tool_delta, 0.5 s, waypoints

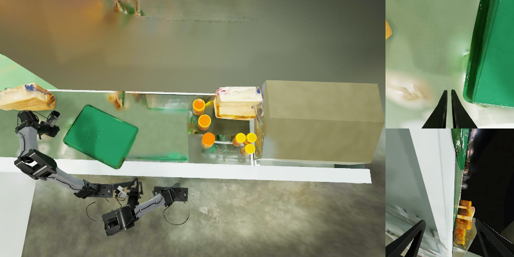R -315 1241 -60, 14 27 95, 1 -96 27, 92. L -828 1211 258, -2 98 19, 92 9 -37, 9. Camera 1262, 1 98 22, 100 -1 0

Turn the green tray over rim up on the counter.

R503498516489503500500 L498496501500500500499
